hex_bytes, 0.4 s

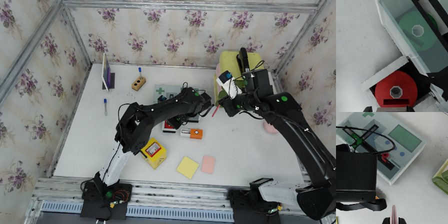R 211 617 450, -40 73 55, 80 -2 61, 6. L 18 791 469, -39 87 29, 60 0 80, 30. Camera 885, 0 84 54, 100 -1 0

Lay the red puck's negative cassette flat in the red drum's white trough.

800800800800800800FFF8486C06B07F4674838FE8
